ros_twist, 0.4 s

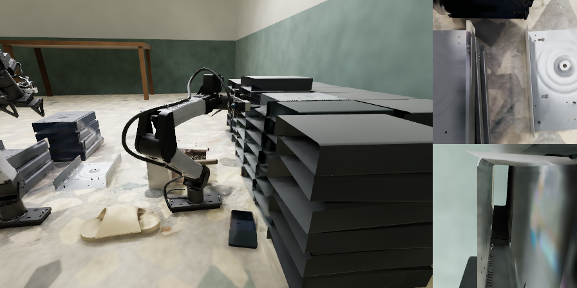R 84 -559 375, -17 -98 -3, -6 4 -100, 19. L 271 347 320, 47 -1 -88, -3 -100 0, 92. Camera -682 -289 514, 92 -14 -36, -15 -99 0

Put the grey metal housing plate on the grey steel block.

right_twist: {linear: {x: -0.001, y: -0.004, z: -0.001}, angular: {x: 0.01, y: 0.01, z: -0.01}}
right_gripper: {position: 0.020}
left_twist: {linear: {x: 0.000, y: 0.000, z: 0.000}, angular: {x: 0.00, y: 0.00, z: 0.00}}
left_gripper: {position: 0.092}
